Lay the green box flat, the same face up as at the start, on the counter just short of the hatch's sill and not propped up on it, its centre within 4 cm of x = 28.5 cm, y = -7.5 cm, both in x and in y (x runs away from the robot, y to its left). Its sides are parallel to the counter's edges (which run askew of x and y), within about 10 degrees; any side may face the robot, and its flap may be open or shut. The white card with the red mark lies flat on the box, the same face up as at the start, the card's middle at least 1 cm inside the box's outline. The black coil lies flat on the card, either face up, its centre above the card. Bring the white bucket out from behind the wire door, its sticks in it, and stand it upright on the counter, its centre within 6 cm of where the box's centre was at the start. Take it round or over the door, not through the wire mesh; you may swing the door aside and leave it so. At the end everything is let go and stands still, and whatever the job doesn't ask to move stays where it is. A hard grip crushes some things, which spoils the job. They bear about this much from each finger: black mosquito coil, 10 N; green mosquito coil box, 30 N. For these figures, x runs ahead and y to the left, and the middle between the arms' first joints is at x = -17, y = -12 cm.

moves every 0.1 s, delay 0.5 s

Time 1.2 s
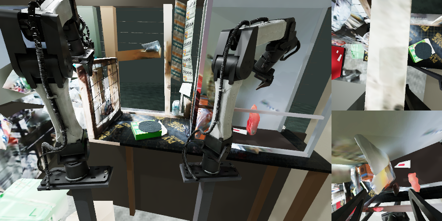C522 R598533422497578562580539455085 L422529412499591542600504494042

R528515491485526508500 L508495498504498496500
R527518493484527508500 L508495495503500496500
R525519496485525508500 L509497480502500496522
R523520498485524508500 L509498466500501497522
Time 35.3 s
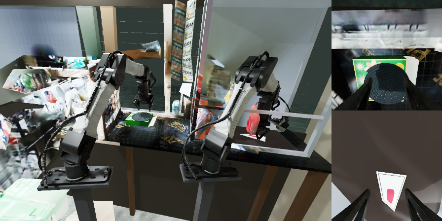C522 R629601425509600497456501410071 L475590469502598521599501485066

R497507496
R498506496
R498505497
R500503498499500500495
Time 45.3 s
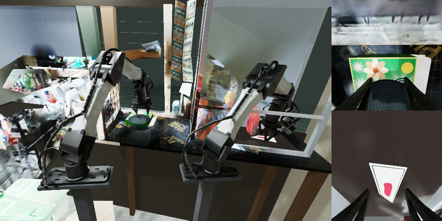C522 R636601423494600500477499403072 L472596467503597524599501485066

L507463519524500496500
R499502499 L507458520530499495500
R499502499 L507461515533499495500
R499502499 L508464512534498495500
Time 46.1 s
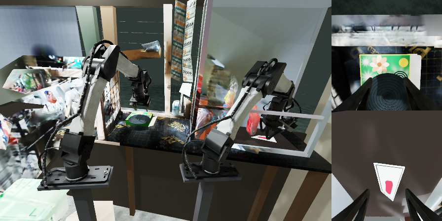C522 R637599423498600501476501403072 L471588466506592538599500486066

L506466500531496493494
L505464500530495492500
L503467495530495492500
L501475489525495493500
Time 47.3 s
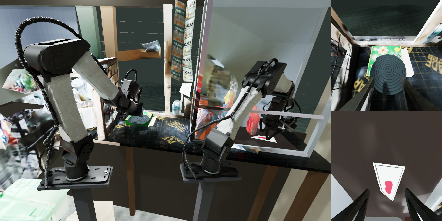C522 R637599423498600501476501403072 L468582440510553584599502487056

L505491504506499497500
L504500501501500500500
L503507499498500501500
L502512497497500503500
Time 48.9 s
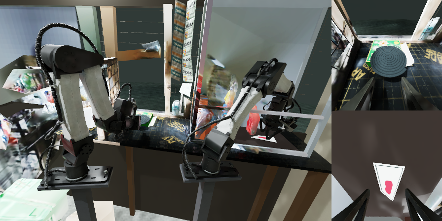C522 R637599423498600501476501403072 L467590431511541591599501487056

L504506499509533574488
L504505499509533575493
L504505500509533575500
L504505500507524554500
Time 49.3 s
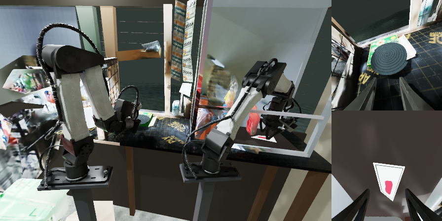C522 R637599423498600501476501403072 L466592430510543590589536473047

L504504500504516534500
L504504500502509517500
L504504500501505509500
L504504500501503504500
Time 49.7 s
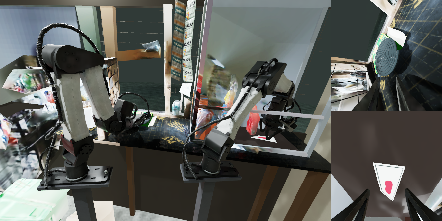C522 R637599423498600501476501403072 L465594429508543590533584457033

L504504500
L504502500
L504498501
L503495502503500498500
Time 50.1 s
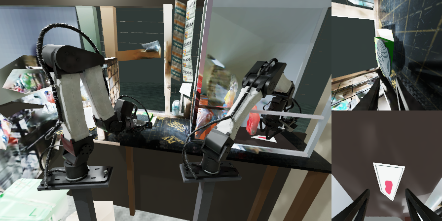C522 R637599423498600501476501403072 L464595429508542590495591458033

L502495502502500498500
L501497501
L501498501
hold
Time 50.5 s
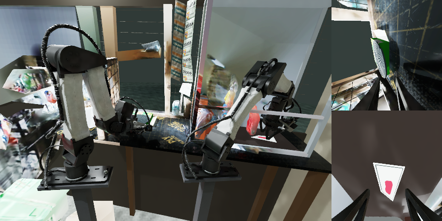C522 R637599423498600501476501403072 L464597428508544589490590457033

hold
hold
R499504500
R499506499
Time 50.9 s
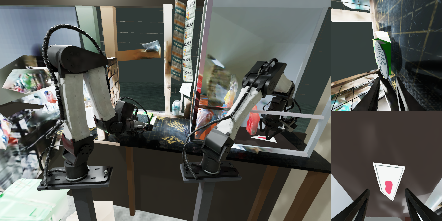C522 R637599423498600501476501403072 L465596429509543590491590458033

R499507499499500500500
R502507501
R504508503
R504509502
R504508503
R505506503
R505504503
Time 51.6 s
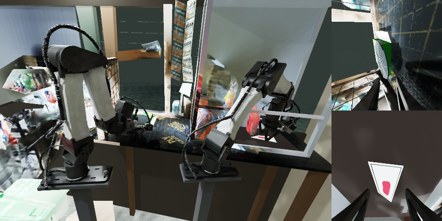C522 R635600422496600500476499403072 L465596429509542590491590458033

R505504503
R505503503
R504503502
R504503502
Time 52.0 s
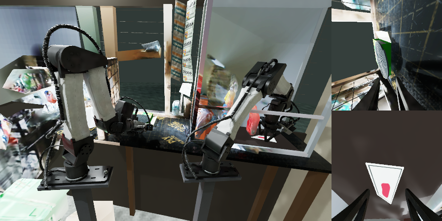C522 R635602422496600500476499403072 L465596429509542590491590458033

R503502502
R503502502500500498495
R503502501500500498495
R502502501500500499495
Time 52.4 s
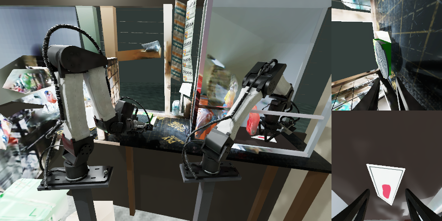C522 R636602422497600500476499403072 L465596429509542590491590458033

R501502501500500499495
R501502501500500499495
R501502501500500499495
R501502501500500500495
R500502501500500500495
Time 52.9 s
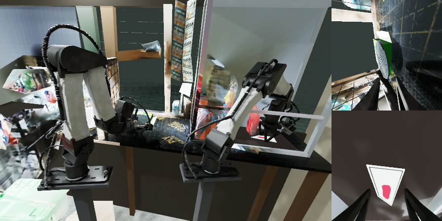C522 R636602422497600500476499403067 L465596429509542590491591459033

R500502501500500500495
R500502501500500500495
R500502501500500500495
R499502501500500500495
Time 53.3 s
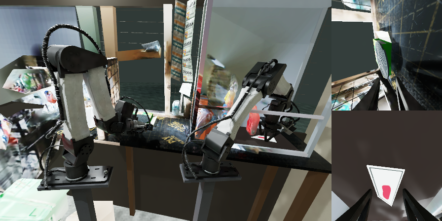C522 R636602422498600500476499403061 L465596429509542590491590458033

R499502501500500500495
R499502501500500501495
R499502501500500501495
R498502501500500501495
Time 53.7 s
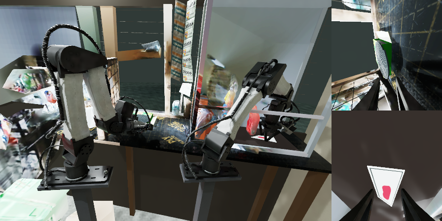C522 R636602422498600500476499403054 L465596429509542590491590458033

R498502501500500501495
R498502501501500501495
R498502501501500501495
R498502501501500501495
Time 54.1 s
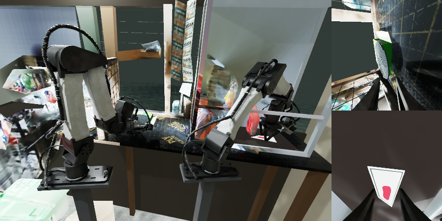C522 R636602422499600500476499403047 L465596429509542590491590458033

R498498501501500501495
R498495501501500501508
R498491501
R498487501
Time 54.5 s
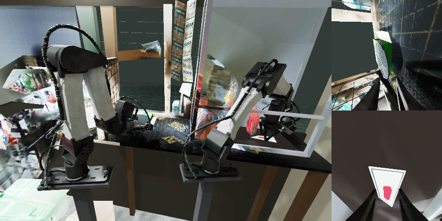C522 R637602422499600499476499403043 L465596429509542590491590458033

R499487502
R499487502
R499487502
R500487502
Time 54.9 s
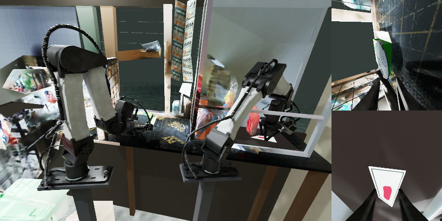C522 R637602422499600499476499403043 L465596429509542590491590458033

R499487502
R500487502
R499488501
R498490500
R497493499
R497495499
R499495500
R501495500
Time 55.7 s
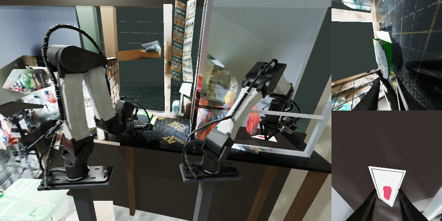C522 R637601422500600500476500403043 L465596429509542590491590458033

R501495501
R502495501
R502495501
R502496501
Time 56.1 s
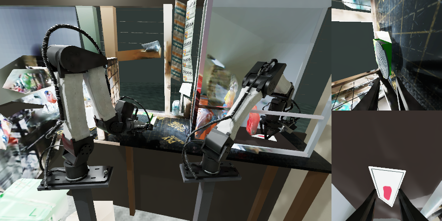C522 R636600422498600500476499403043 L465596429509542590491590458033

R501496501
R501496501
R501496501
R501496501
R501497500
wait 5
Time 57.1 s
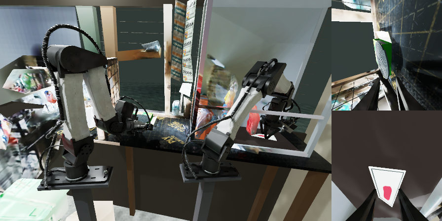C522 R636600422498600500476500403043 L465596429509542590491590458033

R498490495498499502500
R496479491497499505500
R498459493501495503500
R499448495506491500500
R497439495510486498500
R498431494513484495500
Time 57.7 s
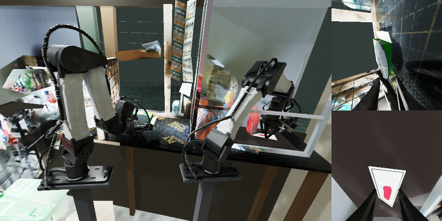C522 R636599422498600500476500403043 L465596429509542590491590458033

R500431494515484492500
R499436494515483491500
R494442493515483490500
R492446493515483489500
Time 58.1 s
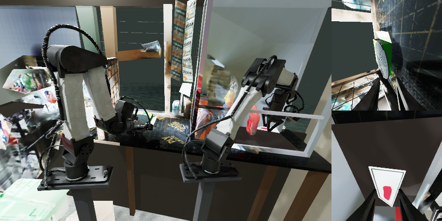C522 R637587423500600504481504402043 L465596429509542590491590458033

R482446490516482488500
R474447487516481488500
R462456483514481490500
R456464483512481491500
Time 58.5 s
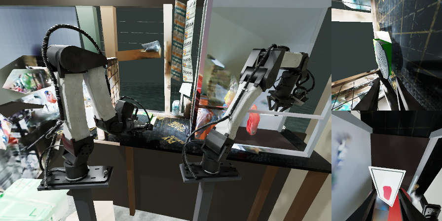C522 R638564422509598520496521402043 L465596429509542590491590458033

R455480485507484494500
R458490488504486496500
R462498489502488498500
R475503494501491500500
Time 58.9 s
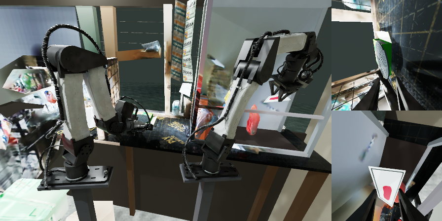C522 R631544418517591537515535408043 L465596429509542590491590458033

R474505494500492500500
R470506494499492500500
R462507491498492501500
R471505494499493500500
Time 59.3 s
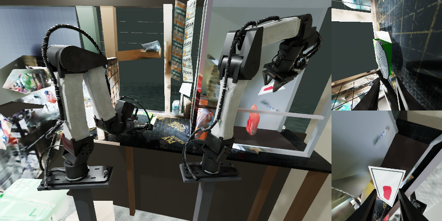C522 R615533411519586547531540414043 L465596429509542590491590458033

R470506494498493500500
R469511494497494501500
R463513493496493501500
R473511493496495501500
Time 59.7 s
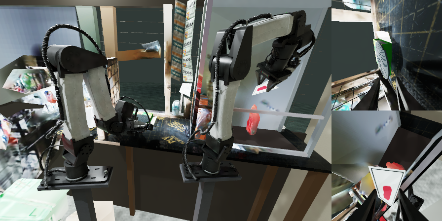C522 R605533407517586548536540416043 L465596429509542590491590458033

R474511491496496500500
R473514491495496501500
R466518489494495501500
R477513492495497501500
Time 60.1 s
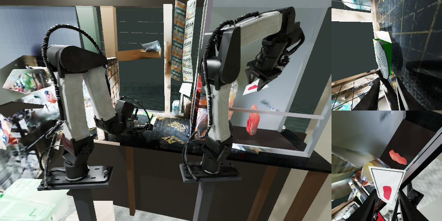C522 R593532405515586549542539418043 L465596429509542590491590458033

R477514490495498501500
R476517490495497502500
R469521489494496502500
R479516491495498501500
